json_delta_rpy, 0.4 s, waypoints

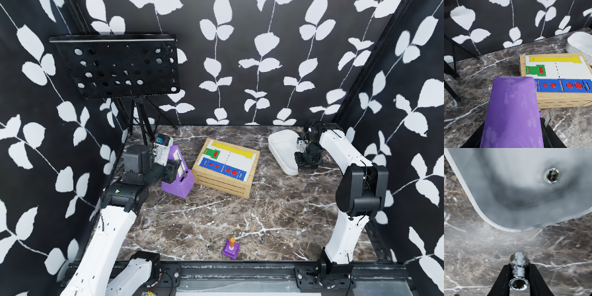R 380 -285 112, 2 1 -100, 4 -100 -1, 22. L 302 232 279, 80 -30 -52, -34 -94 1, 46. Camera -120 63 871, 63 0 -78, 1 -100 1

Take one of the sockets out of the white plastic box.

{"right": {"position": {"x": -78.6, "y": -38.3, "z": -34.5}, "rotation": {"roll": -0.2, "pitch": -2.4, "yaw": -6.9}, "grip": 0.13}, "left": {"position": {"x": -28.8, "y": 94.5, "z": 1.2}, "rotation": {"roll": -1.4, "pitch": -4.8, "yaw": 24.1}, "grip": 0.27}}
